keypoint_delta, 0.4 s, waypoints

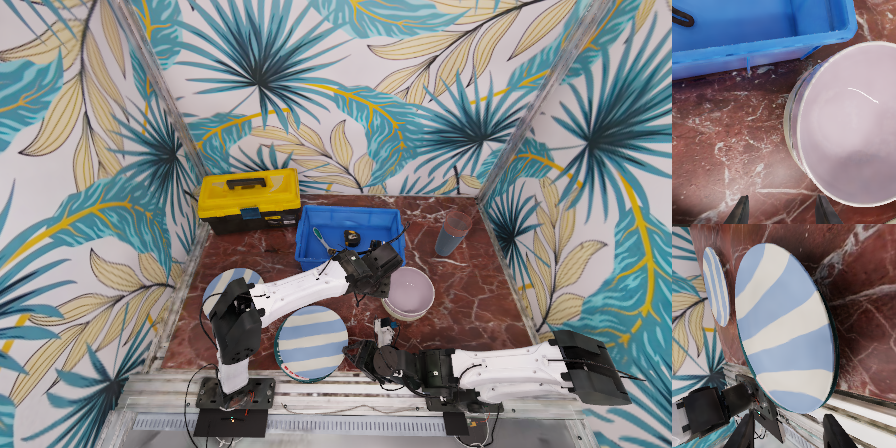R 51 791 183, -71 61 36, 57 79 -23, 43. L 123 737 355, 31 89 33, 93 -22 -28, 38. Camera 886, 1 79 62, 100 -1 0

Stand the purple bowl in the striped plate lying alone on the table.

R500500500497496501502503499 L521499506491504505482496511
